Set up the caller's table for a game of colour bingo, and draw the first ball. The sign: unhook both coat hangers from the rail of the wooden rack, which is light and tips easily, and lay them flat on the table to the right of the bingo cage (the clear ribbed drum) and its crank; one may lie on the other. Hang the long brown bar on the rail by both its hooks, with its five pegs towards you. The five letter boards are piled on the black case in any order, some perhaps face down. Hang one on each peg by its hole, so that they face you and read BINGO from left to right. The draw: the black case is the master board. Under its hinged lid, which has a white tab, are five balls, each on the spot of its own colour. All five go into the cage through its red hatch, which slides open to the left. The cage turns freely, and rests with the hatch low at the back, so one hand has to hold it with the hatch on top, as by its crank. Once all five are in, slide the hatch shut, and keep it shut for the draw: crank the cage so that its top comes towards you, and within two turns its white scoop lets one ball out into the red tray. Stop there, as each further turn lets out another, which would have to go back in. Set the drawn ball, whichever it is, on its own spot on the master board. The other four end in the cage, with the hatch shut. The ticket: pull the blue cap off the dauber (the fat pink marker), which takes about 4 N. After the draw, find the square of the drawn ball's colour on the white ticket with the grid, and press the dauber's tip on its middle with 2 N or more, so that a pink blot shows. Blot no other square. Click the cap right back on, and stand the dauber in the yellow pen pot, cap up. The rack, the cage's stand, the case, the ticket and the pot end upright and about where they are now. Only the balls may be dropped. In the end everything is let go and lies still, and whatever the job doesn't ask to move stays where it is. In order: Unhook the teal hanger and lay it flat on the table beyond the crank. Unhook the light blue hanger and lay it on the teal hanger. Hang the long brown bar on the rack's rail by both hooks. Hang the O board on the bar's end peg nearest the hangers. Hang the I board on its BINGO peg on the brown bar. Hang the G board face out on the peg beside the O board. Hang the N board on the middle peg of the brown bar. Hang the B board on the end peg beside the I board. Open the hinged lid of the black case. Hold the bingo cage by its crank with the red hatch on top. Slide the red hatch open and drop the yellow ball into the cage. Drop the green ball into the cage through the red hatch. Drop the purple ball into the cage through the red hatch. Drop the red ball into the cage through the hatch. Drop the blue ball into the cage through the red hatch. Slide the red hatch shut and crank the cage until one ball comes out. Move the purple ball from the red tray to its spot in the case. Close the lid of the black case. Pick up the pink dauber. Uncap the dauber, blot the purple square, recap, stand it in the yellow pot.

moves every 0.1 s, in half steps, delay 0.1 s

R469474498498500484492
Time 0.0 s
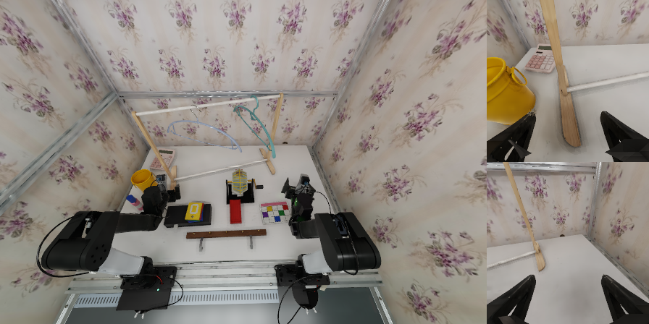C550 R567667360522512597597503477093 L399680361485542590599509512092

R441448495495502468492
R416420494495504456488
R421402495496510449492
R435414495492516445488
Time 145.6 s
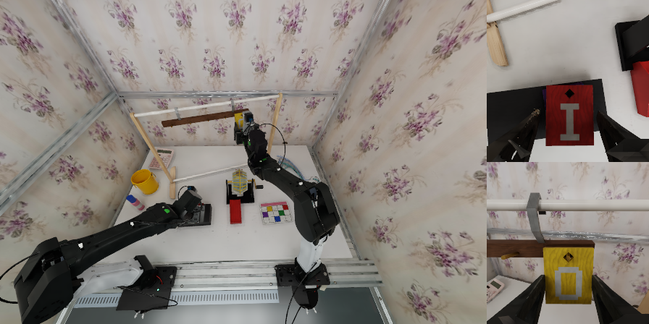C550 R498610402474489596597499526063 L440680326500587549600503495082

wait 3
L500496500
L500496500
L500496500
L500496500
L500496500
L500496500
R500498500500500500514 L500496500500500500474
R500498500500500500510 L500496500500500500474
R500498500500500500507 L500496500500500500485
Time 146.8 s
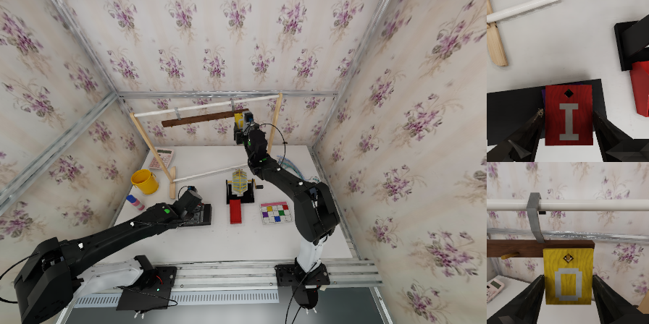C550 R498610402474489596597499526065 L440680326500587549600503495070

L501496501500500500493
L501496501500500500493
L501496501500500500493
R507492479 L501474501
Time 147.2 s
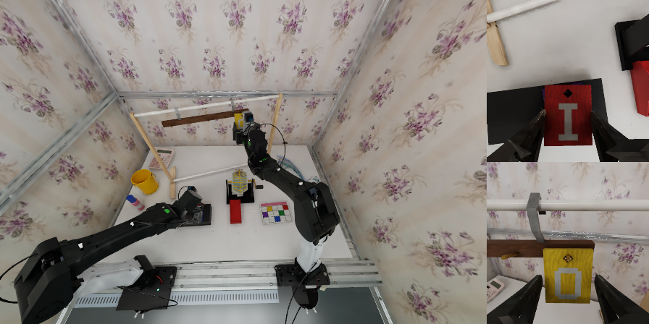C550 R498610402474489596597499526073 L440680326500588548600503495063

R512484459 L501454501
R522478435500500497506 L503428506506502497490
R529466419503498494506 L500414506510502498490
R520472430503498494500 L496432501507502501490
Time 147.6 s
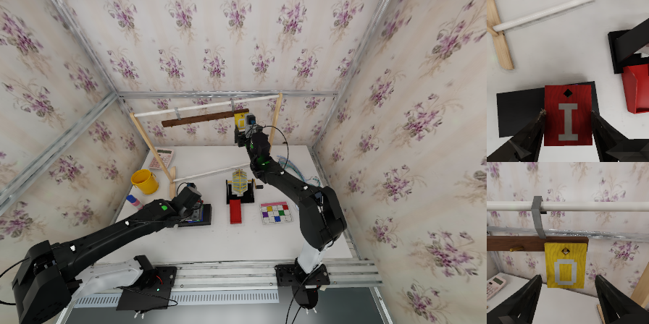C550 R500610396474489596597499526077 L441673327501587550600502495063

R523494439501494482500 L496440507516502504490
R526522444498490470500 L496446513524504507490
R536548446495486456500 L499442524535506507490
R542548446498484451500 L502430538547508504490
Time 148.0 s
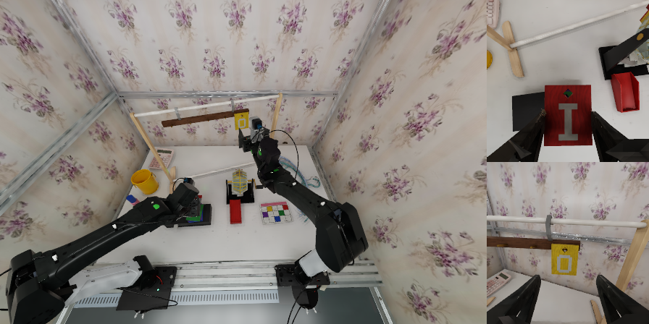C550 R504605386472487595596495527078 L441664328501583555600503495063

R546544447499482446500 L506426548554508502490
R540548444501478445500 L511430552558508503490
R535552444501476442500 L511436552558506503490
R533558443499474441500 L511436552559506505490
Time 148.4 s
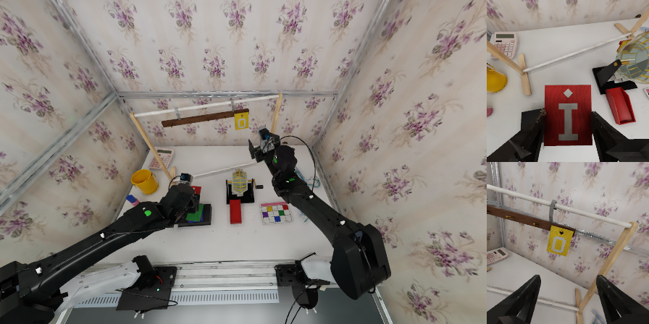C550 R515611377464495593590472534078 L442653334502567574599506491063

R533560443496474441500 L511426555562502502490
R535562442496474441500 L512418554564502501490
R535566442495472442500 L513412555564498498490
R533570440495472442500 L513410555562496496490
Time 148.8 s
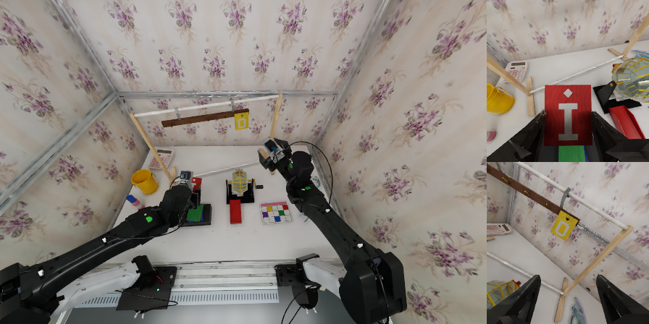C550 R524615368456503590576449540078 L443645340502546589599512492063

R535574439492472442500 L512406554562492496490
R533574437492472442500 L513408552561490498490
R534574436492472442500 L511408552559486496490
R534578433491472444500 L508404549561484495490
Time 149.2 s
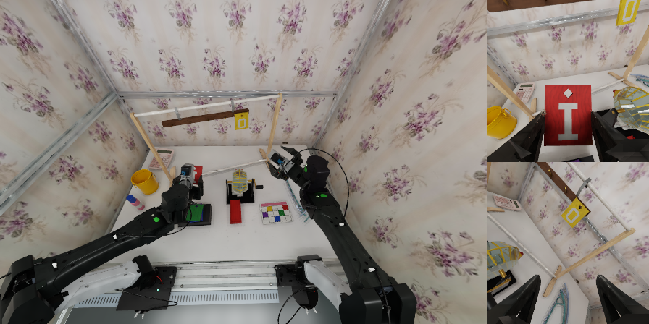C550 R532619361451513586560433544078 L445636347500524597599514497063

R536580432489470445500 L505398547561478492490
R536580432489470445500 L501396545561476489490
R518566447488474461500 L498390542559472488490
R499548463490478476500 L496376541562472485490
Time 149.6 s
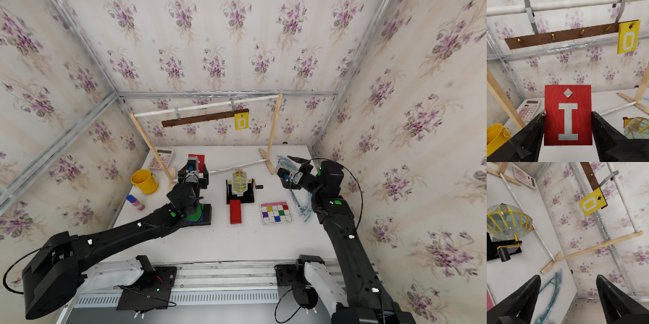C550 R541625353450526582536420548078 L448627355491501600598515509063

R487530476491484489500 L490392524551480485490
R488518483493488496500 L482406524546482487490
R490512487493492499500 L476424524538484490490
R493510490494492500500 L482436530534486491490
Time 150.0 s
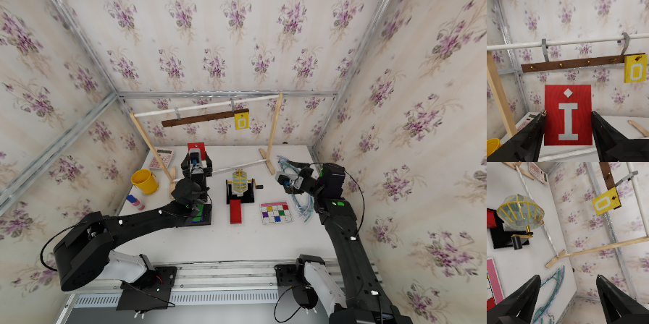C550 R542630350448534578525418552078 L449615362478479595597507524063

R493506493494494500500 L483456529524492495490
R496502496 L483470526518496498490
L485478524514498500490
R500496503 L492484523510502501490
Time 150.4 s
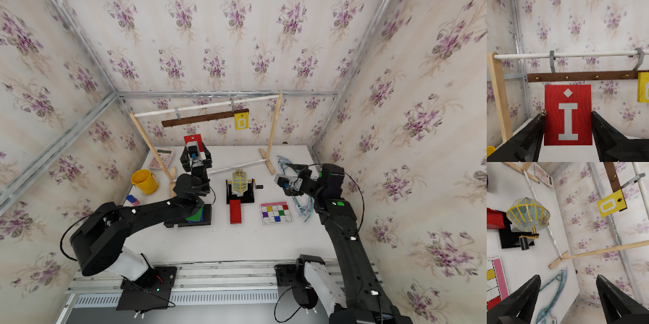C550 R541632348445536576523420555078 L447610366471472591595502531063

R500494503 L499488521509504503490
R500496503 L500490523509506503490
R500500503 L502492524507506504490
L502496527507508504490
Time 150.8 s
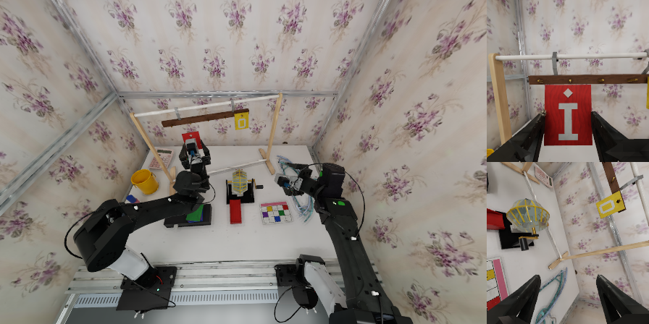C550 R540631348445536576523419555078 L445609369469470590595501533063

L503494520507508504490
L506494514506508503490
L510494510506508503490
L509494508506508503490
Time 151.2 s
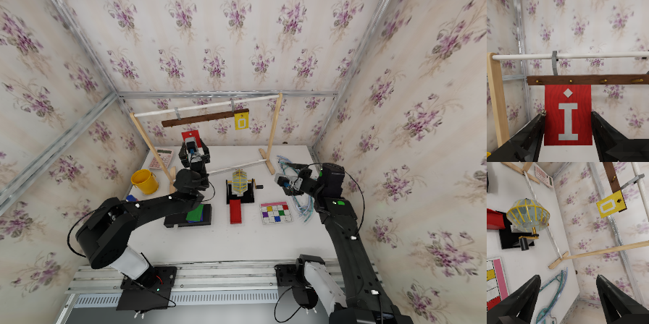C550 R540631348445536575523420555078 L445609370469470590595501533063

L509496508504508504490
L509498508504508504490
L507498507504506504490
L504498504
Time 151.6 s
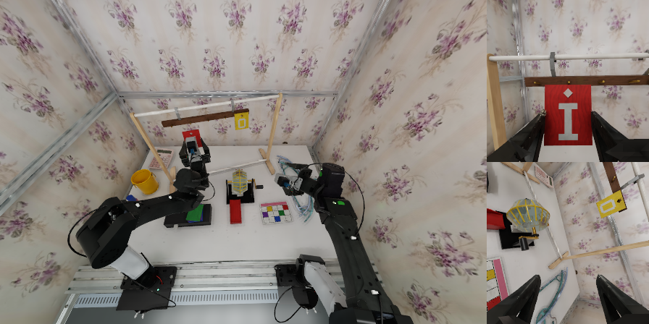C550 R540631348445536575523420555078 L445609371471469590595501531063

L501496501
L499494499
L496494499
L496496499
